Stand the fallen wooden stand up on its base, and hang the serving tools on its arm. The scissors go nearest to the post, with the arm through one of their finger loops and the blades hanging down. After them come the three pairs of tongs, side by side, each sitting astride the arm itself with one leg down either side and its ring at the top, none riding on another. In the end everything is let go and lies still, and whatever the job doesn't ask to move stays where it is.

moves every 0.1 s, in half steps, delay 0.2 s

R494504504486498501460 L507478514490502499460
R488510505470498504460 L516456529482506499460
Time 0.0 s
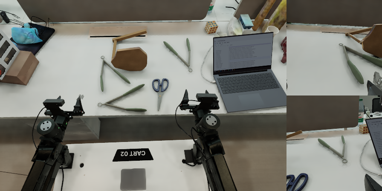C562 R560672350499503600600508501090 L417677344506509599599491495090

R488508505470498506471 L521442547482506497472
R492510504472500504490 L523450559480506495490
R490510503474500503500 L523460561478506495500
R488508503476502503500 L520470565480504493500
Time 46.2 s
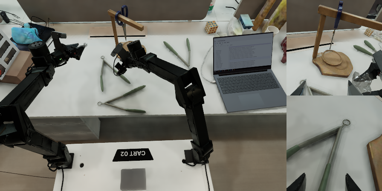C562 R466689399433563540550498586046 L428652399557522579581471449046

R520510423489488473500
R525510421488488473500
R527510421488488473500
R529512421488488473500
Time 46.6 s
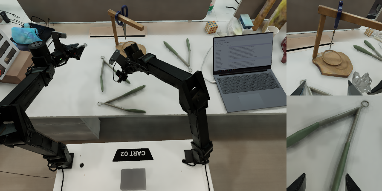C562 R469689386442575532544495590046 L428652399557522579581471449046

R533516420488486473500
R534516422488486473500
R536516422488486473500
R538516422488488471500
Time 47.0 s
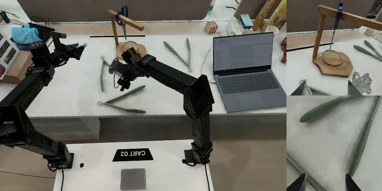C562 R473689372452585523536495593046 L428652399557522579581471449046

R540516424488488471500
R542516424488486471500
R544516426488486473500
R542514432489488475500
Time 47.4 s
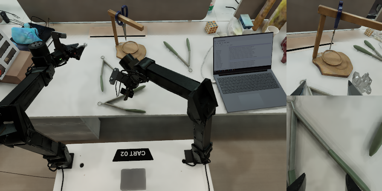C562 R479691359464592515528496596046 L428652399557522579581471449046

R531512454491492481500
R528510464493492484500
R528508466493492484500
R526508463493492484500
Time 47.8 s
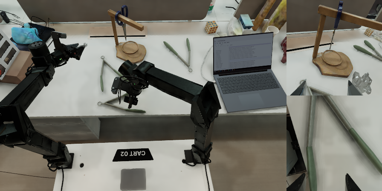C562 R485692349475596508521497598046 L428652399557522579581471449046

R524508467493494486500
R522508473495494488500
R519506475495496490500
R519506477494496492500
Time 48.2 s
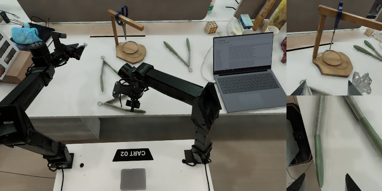C562 R488692345481598506518498598046 L428652399557522579581471449046

R519506477494496492500
R517506477495496490500
R515506481495496490500
R513504487496498494500
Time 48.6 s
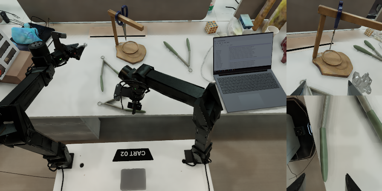C562 R490692342484599504515498599046 L428652399557522579581471449046

R511504491
R508504492
R506504492
R506504492
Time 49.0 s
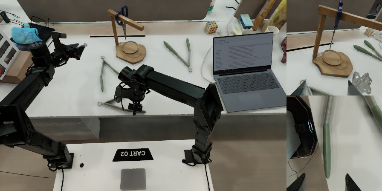C562 R491692340486599504515499599046 L428652399557522579581471449046

R506504492
R504504494
R502502496
hold
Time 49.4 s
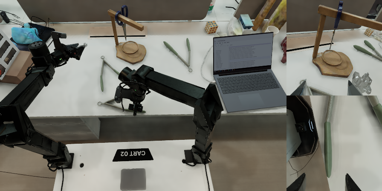C562 R491693340487599503514499599046 L428652399557522579581471449046

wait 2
R498526502
R496550502
R494540504
R490536507
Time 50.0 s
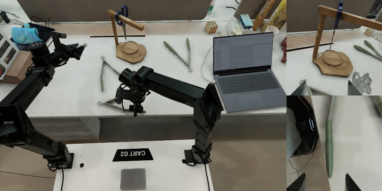C562 R492694339488599502514500599046 L428652399557522579581471449046

R490536507
R492540506
R492530506
R492524506
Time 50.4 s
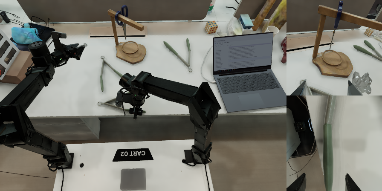C562 R491702339488599502514500599046 L428652399557522579581471449046

R494522504
R494520502
R494518502
R494518504
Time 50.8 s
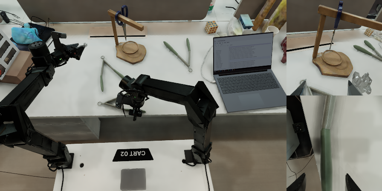C562 R491708340488599502514500599046 L428652399557522579581471449046

R494518504
R496512504
R498508502
R498504502
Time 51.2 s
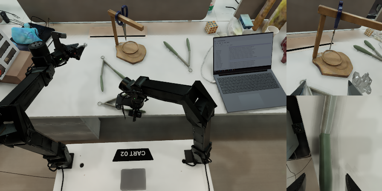C562 R490710340488599502514500599046 L428652399557522579581471449046

hold
hold
hold
hold
hold
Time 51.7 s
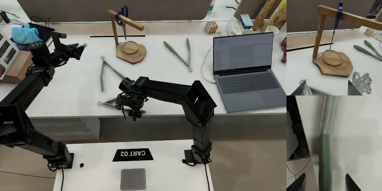C562 R490711340488599502514500599046 L428652399557522579581471449046

hold
hold
R500500500498500500460
R500500500498500500460
R500500500500500500469
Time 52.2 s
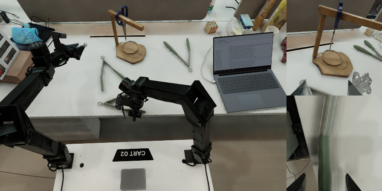C562 R490711340488599502514499599039 L428652399557522579581471449046

R500500498500500500487
R500500500500500500486
R500500500500500500486
R500476502
R500452504500502502490
R491450526507512514490
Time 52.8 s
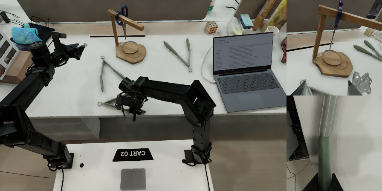C562 R490711340488599502514500599015 L428652399557522579581471449046

R485460545512520527490
R479474559514524533490
R474478563516526535490
R470476562516524537490
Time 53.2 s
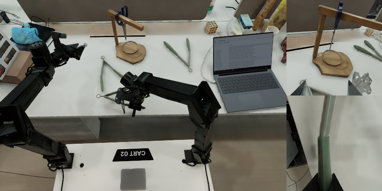C562 R489704345480598507522497598015 L428652399557522579581471449046

R470474562518522539490
R472472567518522539490
R472470567518520539490
R472468567520520539490
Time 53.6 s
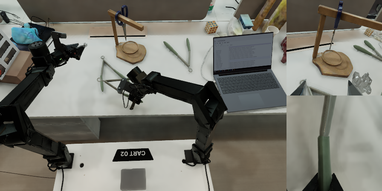C562 R486703355465592518535495593015 L428652399557522579581471449046

R474466567520518541490
R478462567522518541490
R480458567522518543490
R482454565522516543490
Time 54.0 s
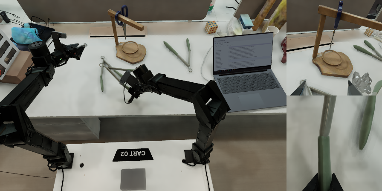C562 R483700367448579533550496587015 L428652399557522579581471449046

R484452565524514543490
R490456564524514543490
R495458560522514541490
R501454558524512543490
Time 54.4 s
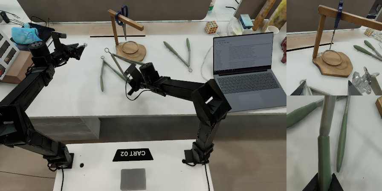C562 R482696378436560548559500580015 L428652399557522579581471449046

R503450556524512543490
R509450553524512543490
R513448551524512543490
R523450549524510543490
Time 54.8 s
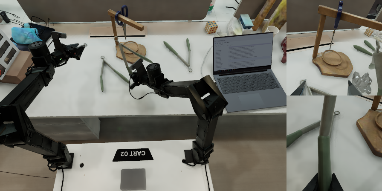C562 R483692388429539559566506575015 L428652399557522579581471449046

R527450548524510543490
R533450546524510543490
R537450546524512543490
R545448549522512543490
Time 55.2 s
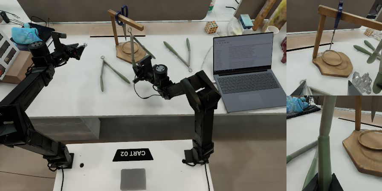C562 R488688397428515567569515571015 L428652399557522579581471449046

R543446549520510539490
R532448534518508531490
R504424530515504521490
R484398533511502515490
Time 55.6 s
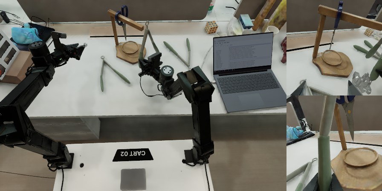C562 R496684405432496573570525567015 L428652399557522579581471449046

R487420523508502508490
R498458508506502506490
R502488500
R504486500
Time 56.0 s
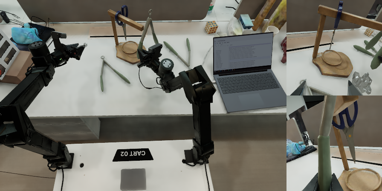C562 R495672411434486574569528567015 L428652399557522579581471449046

R504486500506502502490
R502484500506502502490
R502486500506502502490
R502488500
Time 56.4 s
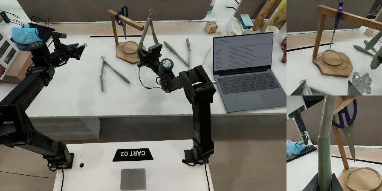C562 R495672411434486574569529567015 L428652399557522579581471449046

R500492498
R500496500
hold
hold
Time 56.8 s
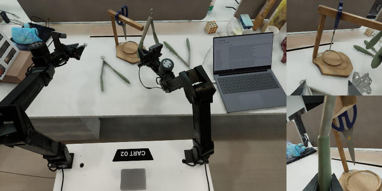C562 R495671411435484574569528567015 L428652399557522579581471449046

hold
R475500509
R453500517500502502490
R438508531
R438516541
R458514536
